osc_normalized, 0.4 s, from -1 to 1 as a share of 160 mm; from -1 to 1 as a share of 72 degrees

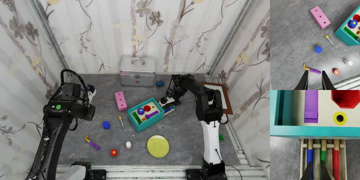R 400 -150 48, -23 47 -85, 86 50 5, 16. L 243 267 263, 49 -17 -85, -33 -94 0, 25. Camera -127 59 881, 63 -1 -78, -1 -100 0

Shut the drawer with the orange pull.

[0.113, -0.083, 0.177, -0.084, 0.072, -0.232, -0.03, 0.000, 0.000, 0.000, 0.000, 0.000, 0.000, 0.48]
